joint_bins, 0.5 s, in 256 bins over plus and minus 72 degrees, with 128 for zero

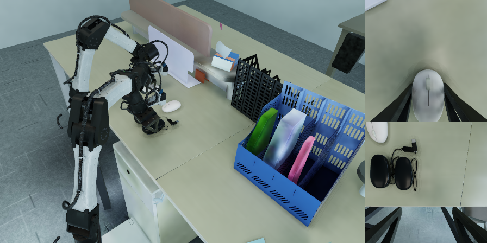R joints 57 119 107 -65 12 35, 276 54 136, 29 7 -95, 36 -93 4, 93. L joints 26 113 69 -32 8 25, 373 464 18, 29 -1 -96, -2 -100 1, 55. Camera 159 -808 911, 21 71 -67, 96 -29 0

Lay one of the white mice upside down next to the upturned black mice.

115 127 107 186 97 156 254 120 104 106 156 158 77 41
